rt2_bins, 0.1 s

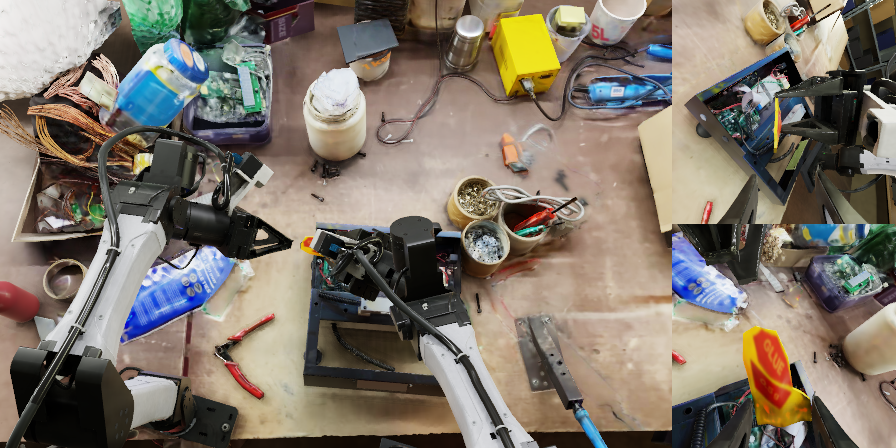R 304 33 160, 34 76 -55, 93 -18 32, 41. L 277 120 209, 22 -83 -51, -36 -55 75, 39. Camera 19 -42 1019, 35 10 -93, 27 -96 0

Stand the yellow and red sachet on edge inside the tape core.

0 128 128 128 129 128 128 151 129 126 127 128 128 128 146
